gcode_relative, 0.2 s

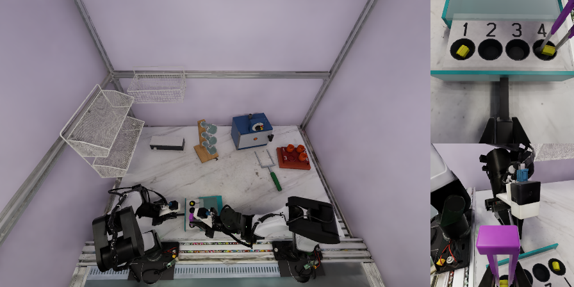R 95 137 110, 19 94 -27, 98 -20 -1, 18. L 142 239 29, 5 -68 -73, -100 -7 0, 14. Camera -120 54 882, 63 -1 -78, -1 -100 1

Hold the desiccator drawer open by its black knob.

T1 G91 G1 X-0.6 Y-0.2 Z0.2 A0.1 B0.1 C0.1 S15.9
T2 G91 G1 X0.0 Y0.0 Z0.0 A0.0 B0.0 C0.0 S8.1
